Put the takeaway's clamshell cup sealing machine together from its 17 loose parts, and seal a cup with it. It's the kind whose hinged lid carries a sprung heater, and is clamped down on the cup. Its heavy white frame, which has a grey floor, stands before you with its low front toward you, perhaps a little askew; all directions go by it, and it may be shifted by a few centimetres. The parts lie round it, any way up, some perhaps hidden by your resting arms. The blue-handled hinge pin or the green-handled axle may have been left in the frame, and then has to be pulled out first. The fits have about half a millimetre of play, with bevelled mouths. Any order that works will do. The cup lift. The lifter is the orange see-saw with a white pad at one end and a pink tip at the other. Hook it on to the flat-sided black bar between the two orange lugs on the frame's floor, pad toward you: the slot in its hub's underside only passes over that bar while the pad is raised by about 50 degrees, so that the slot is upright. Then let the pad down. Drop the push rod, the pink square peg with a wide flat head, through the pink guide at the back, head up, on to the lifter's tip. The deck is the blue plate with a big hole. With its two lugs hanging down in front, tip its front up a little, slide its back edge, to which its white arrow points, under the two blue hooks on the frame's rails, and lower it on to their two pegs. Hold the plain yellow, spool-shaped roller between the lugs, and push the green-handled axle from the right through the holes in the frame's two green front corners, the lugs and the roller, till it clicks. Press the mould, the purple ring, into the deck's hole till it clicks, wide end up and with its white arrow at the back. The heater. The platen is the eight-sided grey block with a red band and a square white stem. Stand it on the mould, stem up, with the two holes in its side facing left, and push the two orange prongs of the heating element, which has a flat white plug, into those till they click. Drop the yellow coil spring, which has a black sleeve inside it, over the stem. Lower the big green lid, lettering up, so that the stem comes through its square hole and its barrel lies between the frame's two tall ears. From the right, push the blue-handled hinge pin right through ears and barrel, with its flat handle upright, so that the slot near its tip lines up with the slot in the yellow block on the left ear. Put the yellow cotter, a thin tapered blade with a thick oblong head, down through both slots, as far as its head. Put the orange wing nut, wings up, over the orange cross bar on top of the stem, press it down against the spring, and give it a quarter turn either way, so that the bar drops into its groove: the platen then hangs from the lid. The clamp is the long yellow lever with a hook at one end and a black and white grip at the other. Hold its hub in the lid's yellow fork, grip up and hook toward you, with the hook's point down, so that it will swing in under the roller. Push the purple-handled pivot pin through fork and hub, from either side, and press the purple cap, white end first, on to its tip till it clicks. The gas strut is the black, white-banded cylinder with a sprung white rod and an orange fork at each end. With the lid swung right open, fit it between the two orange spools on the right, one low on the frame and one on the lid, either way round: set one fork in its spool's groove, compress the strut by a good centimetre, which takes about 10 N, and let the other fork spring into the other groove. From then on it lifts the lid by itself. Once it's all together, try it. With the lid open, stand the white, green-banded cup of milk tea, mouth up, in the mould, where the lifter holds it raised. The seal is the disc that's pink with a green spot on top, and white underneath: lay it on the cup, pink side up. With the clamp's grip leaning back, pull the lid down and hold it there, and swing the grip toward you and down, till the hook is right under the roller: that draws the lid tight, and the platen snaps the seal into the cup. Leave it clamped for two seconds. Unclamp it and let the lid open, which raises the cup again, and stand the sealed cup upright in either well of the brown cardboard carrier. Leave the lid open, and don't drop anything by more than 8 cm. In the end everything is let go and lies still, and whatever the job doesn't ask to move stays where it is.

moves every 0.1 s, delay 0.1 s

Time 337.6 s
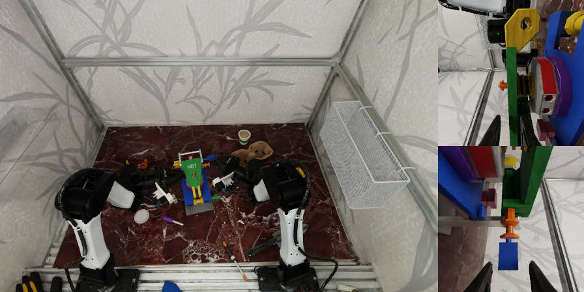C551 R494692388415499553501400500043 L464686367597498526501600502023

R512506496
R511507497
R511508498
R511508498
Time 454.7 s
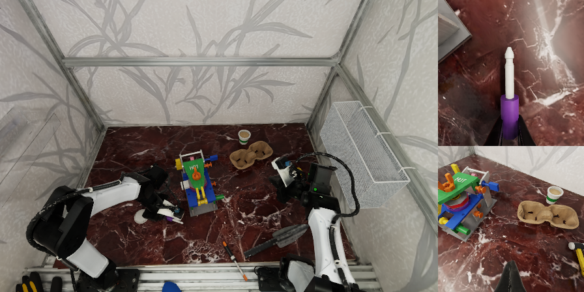C551 R544675355443551565576502565000 L446719335524597492468500405016

L501458500517487498490
L502464500518485499490
L500471499518483499490
L500478501518481500490
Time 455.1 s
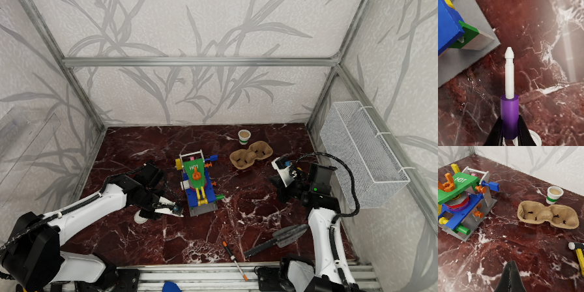C551 R544675355443551565576502565000 L447703335526596513477519405016

L500480505520480499490
L502480509522480498490
L503481511523479497490
L504482513524479496490
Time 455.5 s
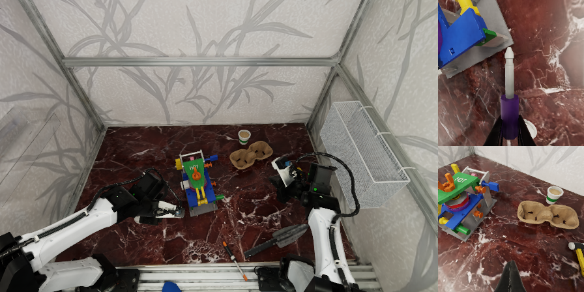C551 R544675355443551565576502565000 L448698333522593530487533406016

L505483515524479495490
L506485517525478494490
L508485518526478494490
L512487518525479493490
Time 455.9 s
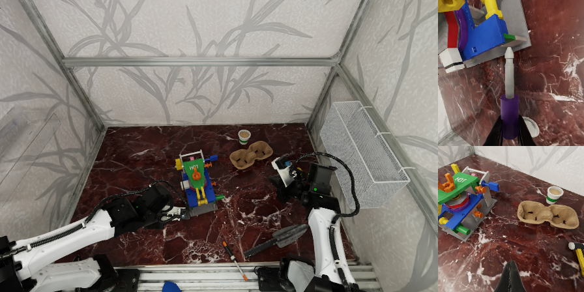C551 R544675355443551565576502565000 L451695334516586549499550413016

L513488519522481493490
L511491518519483493490
L507491516515486494490
L506490514512490494490
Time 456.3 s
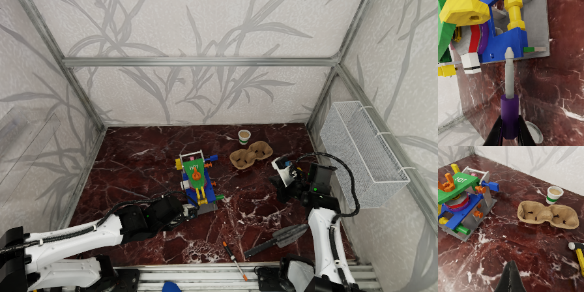C551 R544675355443551565576502565000 L455694336508575565510565424016

L507491512509492494490
L510490511508494494490
L513490510507496494490
L514487511507496493490
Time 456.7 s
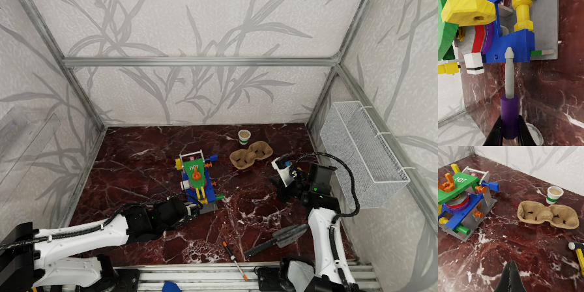C551 R544675355443551565576502565000 L456695337504573568513567427016

L512485511507497493490
L510485509507497493490
L508486508507497494490
L507487508507497494490
